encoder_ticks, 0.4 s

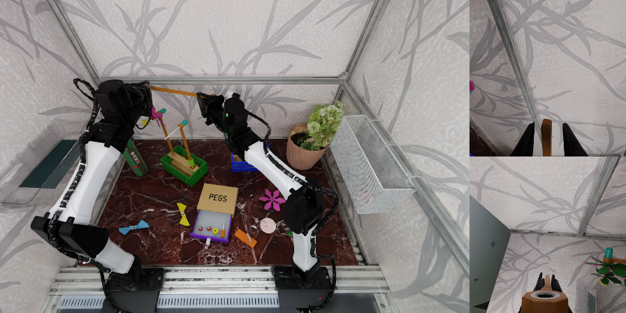R joints 36 110 109 13 -5 93, 473 57 483, 74 64 19, 13 15 -98, 8. L joints -11 91 108 -19 -9 -81, 479 232 513, 100 -5 -5, 4 -17 98, 26. Camera -134 -61 878, 65 0 -76, -1 -100 0
2463,3303,3285,2193,1992,3105,8,1921,3083,3274,1826,1946,1122,26

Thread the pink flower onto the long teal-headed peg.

2422,3263,3255,2110,1991,2990,0,1868,3000,3152,1849,1948,1185,27
